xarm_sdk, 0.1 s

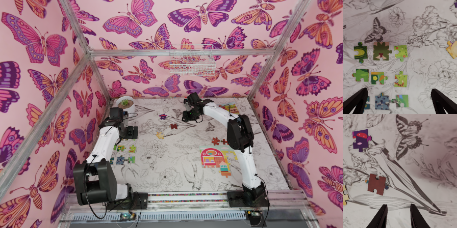R 475 -19 71, 27 36 -89, 34 -90 -26, 35. L 320 332 141, 42 0 -91, 0 -100 0, 92. Camera -137 90 879, 63 -1 -77, -2 -100 0
right.set_servo_cartesian([474.8, -19.3, 71.3, -164.0, -21.7, 14.7])
right.set_gripper_position(318)
left.set_servo_cartesian([319.6, 331.8, 141.1, 179.9, -24.7, 0.0])
left.set_gripper_position(850)

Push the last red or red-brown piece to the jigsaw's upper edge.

right.set_servo_cartesian([474.6, 34.0, 85.6, -162.0, -26.4, 25.2])
right.set_gripper_position(327)
left.set_servo_cartesian([319.5, 331.9, 141.1, 179.9, -24.6, 0.1])
